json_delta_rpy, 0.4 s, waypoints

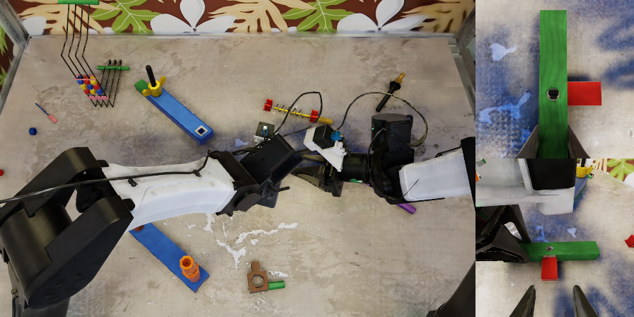R 346 -117 45, 28 87 -40, 95 -31 0, 37. L 319 -33 17, 47 -13 -87, -27 -96 0, 24. Camera -6 -5 720, 48 1 -88, 1 -100 -1

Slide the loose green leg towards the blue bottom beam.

{"right": {"position": {"x": -3.6, "y": 6.1, "z": 1.2}, "rotation": {"roll": 1.1, "pitch": 0.2, "yaw": 2.1}}, "left": {"position": {"x": 0.0, "y": 0.2, "z": 2.9}, "rotation": {"roll": -0.3, "pitch": -0.4, "yaw": 0.1}, "grip": 0.00}}
